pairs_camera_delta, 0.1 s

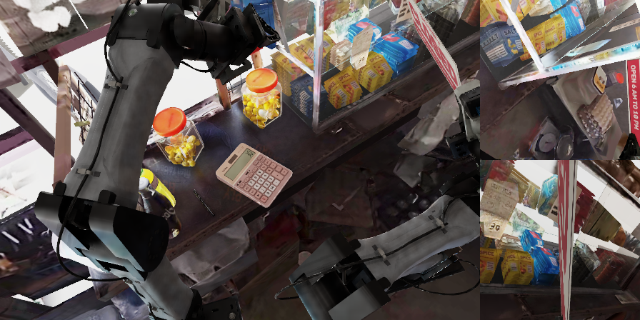R 390 -106 551, -8 -83 55, 78 -39 -48, 1. L 36 -197 561, 73 -13 67, 58 -40 -71, 77. Camera 713, -15 -55 -82

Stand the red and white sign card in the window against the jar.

R: position x=-28 y=-8 z=-27 rotation rx=+3.6 ry=+10.2 rz=-12.2 grip=-1 | L: position x=+36 y=-7 z=-21 rotation rx=-3.5 ry=+6.5 rz=-0.8 grip=-1
